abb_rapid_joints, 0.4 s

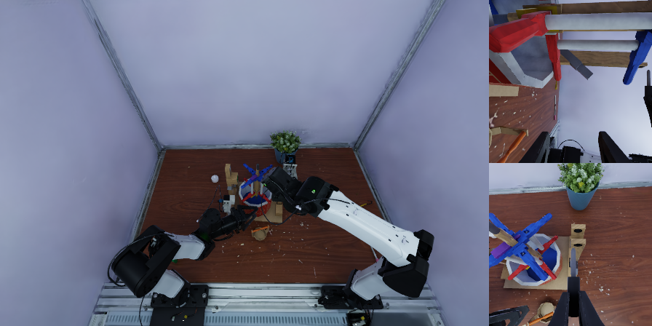R joints 54 90 95 -66 37 49, 292 -74 285, 71 -6 -70, -9 -100 0, 12. L joints -35 87 17 61 28 -86, 258 35 151, 47 -88 -12, 6 -10 99, 50. Camera -104 50 895, 64 3 -77, 1 -100 -3
T_ROB_R: MoveAbsJ [53.8,90.2,94.8,-66.0,37.0,49.0], vmax, fine, tool0;
T_ROB_R: g_MoveTo 12.2;
T_ROB_L: MoveAbsJ [-34.6,86.8,17.4,60.8,27.7,-86.2], vmax, fine, tool0;
T_ROB_L: g_MoveTo 50.1;

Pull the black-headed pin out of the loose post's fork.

T_ROB_R: MoveAbsJ [54.0,90.1,93.0,-65.7,37.9,50.2], vmax, fine, tool0;
T_ROB_R: g_MoveTo 9.7;
T_ROB_L: g_MoveTo 50.3;
